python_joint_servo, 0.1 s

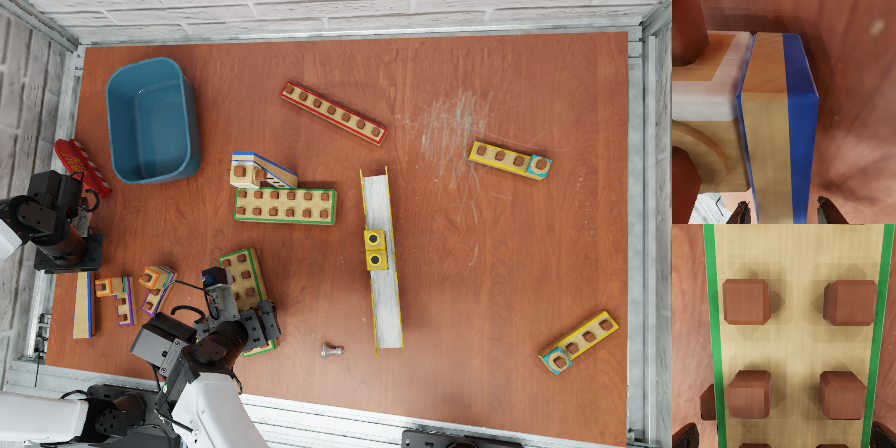R joints 68 122 86 -42 11 46, 199 90 24, 24 10 -96, 35 -94 -1, 93. L joints 13 115 70 -60 -29 -2, 265 446 28, -34 42 -84, 10 -87 -48, 35. Camera 318 -181 696, 9 17 -98, 7 -98 -17
right.servo_j([1.181, 2.135, 1.494, -0.740, 0.201, 0.799])
right.gripper.move(0.093)
left.servo_j([0.231, 2.011, 1.224, -1.045, -0.510, -0.032])
left.gripper.move(0.035)

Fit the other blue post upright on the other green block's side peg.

right.servo_j([1.175, 2.137, 1.486, -0.736, 0.198, 0.793])
right.gripper.move(0.094)
left.gripper.move(0.034)
